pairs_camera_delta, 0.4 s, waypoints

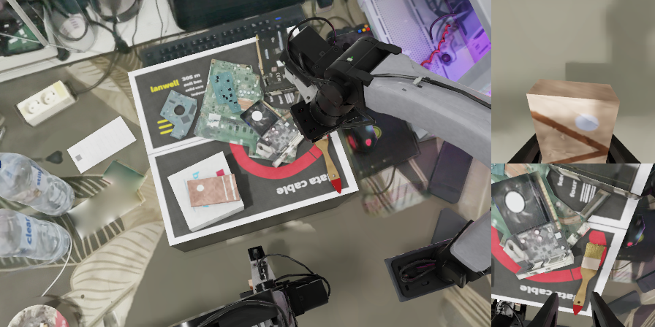R 127 -70 785, -6 20 98, 88 -45 15, 34. L 47 301 928, 0 26 97, 97 -25 6, 58. Camera 1038, 0 -26 -97

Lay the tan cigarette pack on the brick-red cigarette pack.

R: position x=+0 y=+0 z=+0 rotation rx=+0.1 ry=-0.1 rz=+0.0 grip=-1 | L: position x=-20 y=-54 z=-97 rotation rx=+5.7 ry=+7.0 rz=+28.3 grip=-3
